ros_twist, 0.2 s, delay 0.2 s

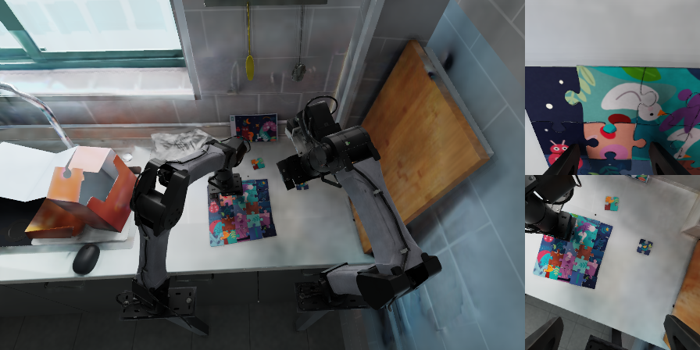R 246 -152 299, 40 17 -90, 37 -93 -1, 91. L 331 60 20, -2 2 -100, 11 -99 -2, 63. Camera -163 -34 919, 54 -3 -84, -4 -100 1

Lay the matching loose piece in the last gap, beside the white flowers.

right_twist: {linear: {x: 0.000, y: 0.000, z: 0.000}, angular: {x: 0.00, y: 0.00, z: 0.00}}
right_gripper: {position: 0.092}
left_twist: {linear: {x: -0.001, y: 0.001, z: -0.004}, angular: {x: 0.00, y: 0.00, z: 0.00}}
left_gripper: {position: 0.063}
